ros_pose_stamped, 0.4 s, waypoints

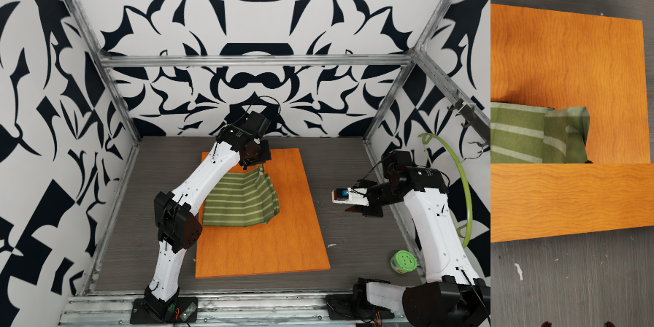R 242 -264 228, 27 36 -89, 96 -5 27, 33. L 420 -2 240, 45 -31 -84, -2 -94 34, 11. Camera -125 68 897, 62 -2 -78, -2 -100 1
right_pose: {position: {x: 0.2425, y: -0.2644, z: 0.2281}, orientation: {x: -0.688, y: -0.688, z: -0.230, w: 0.035}}
right_gripper: {position: 0.0326}
left_pose: {position: {x: 0.4201, y: -0.0017, z: 0.2403}, orientation: {x: 0.958, y: 0.032, z: 0.230, w: 0.169}}
left_gripper: {position: 0.0115}

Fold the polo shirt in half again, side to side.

right_pose: {position: {x: 0.2426, y: -0.2642, z: 0.2283}, orientation: {x: -0.687, y: -0.688, z: -0.231, w: 0.035}}
right_gripper: {position: 0.0339}
left_pose: {position: {x: 0.4240, y: 0.0372, z: 0.2931}, orientation: {x: 0.930, y: 0.030, z: 0.276, w: 0.242}}
left_gripper: {position: 0.0000}
